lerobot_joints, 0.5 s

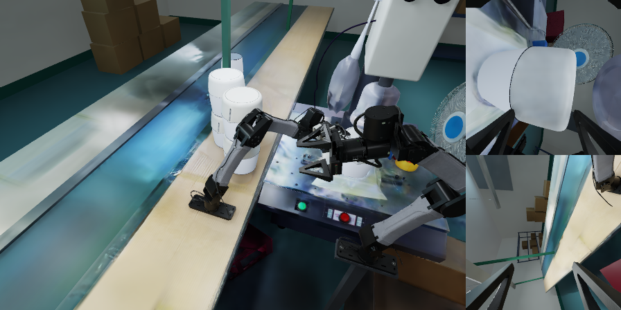R joints 106 62 95 -46 0 87, -91 -13 477, -29 93 -24, 11 -22 -97, 91. L joints -39 125 96 8 32 -78, 427 -147 190, 28 -91 -31, 8 -30 95, 92. Camera -615 -27 910, 70 28 -65, 36 -93 0
{"right_j1.pos": 106.5, "right_j2.pos": 61.9, "right_j3.pos": 94.8, "right_j4.pos": -46.1, "right_j5.pos": 0.2, "right_j6.pos": 86.7, "right_grip.pos": 99, "left_j1.pos": -39.0, "left_j2.pos": 124.8, "left_j3.pos": 96.4, "left_j4.pos": 8.1, "left_j5.pos": 31.7, "left_j6.pos": -78.1, "left_grip.pos": 100}

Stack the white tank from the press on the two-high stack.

{"right_j1.pos": 106.5, "right_j2.pos": 61.9, "right_j3.pos": 94.8, "right_j4.pos": -46.1, "right_j5.pos": 0.2, "right_j6.pos": 86.7, "right_grip.pos": 100, "left_j1.pos": -39.0, "left_j2.pos": 125.1, "left_j3.pos": 96.0, "left_j4.pos": 8.2, "left_j5.pos": 31.8, "left_j6.pos": -78.9, "left_grip.pos": 100}
